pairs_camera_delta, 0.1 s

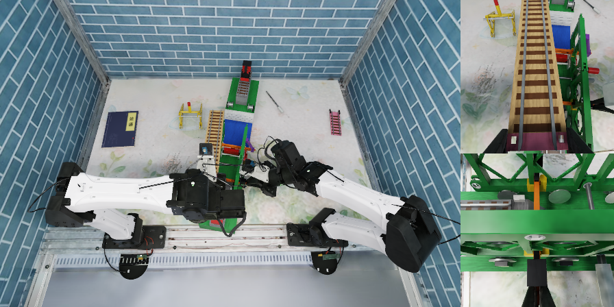R 67 99 845, -72 23 65, 18 -85 50, 5. L -61 63 703, 4 -31 95, 100 7 -2, 53. Camera 890, 2 -49 -87

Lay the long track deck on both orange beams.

R: rotation rx=+0.0 ry=-0.1 rz=+0.0 grip=-5 | L: position x=+6 y=+11 z=-7 rotation rx=+4.8 ry=-0.1 rz=+0.6 grip=-41
